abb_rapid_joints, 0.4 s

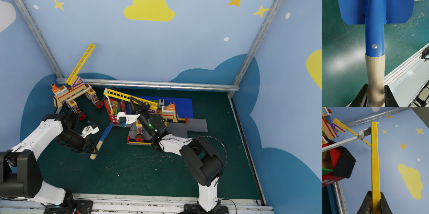R joints 42 109 61 64 0 -75, 412 57 287, 73 63 27, -2 -37 93, 10. L joints 2 87 61 -75 35 19, 221 220 118, -11 -58 -81, -18 -79 59, 24. Camera -115 -76 901, 62 -1 -78, 3 -100 3
T_ROB_R: MoveAbsJ [42.2,108.7,61.0,63.6,0.5,-74.5], vmax, fine, tool0;
T_ROB_R: g_MoveTo 9.8;
T_ROB_L: MoveAbsJ [2.4,86.8,61.4,-74.7,35.2,19.0], vmax, fine, tool0;
T_ROB_L: g_MoveTo 23.5;

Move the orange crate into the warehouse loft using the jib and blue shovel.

T_ROB_R: MoveAbsJ [42.9,110.6,62.1,67.1,0.1,-72.8], vmax, fine, tool0;
T_ROB_R: g_MoveTo 5.9;
T_ROB_L: MoveAbsJ [4.3,82.7,58.1,-75.8,34.5,21.6], vmax, fine, tool0;
T_ROB_L: g_MoveTo 0.0;
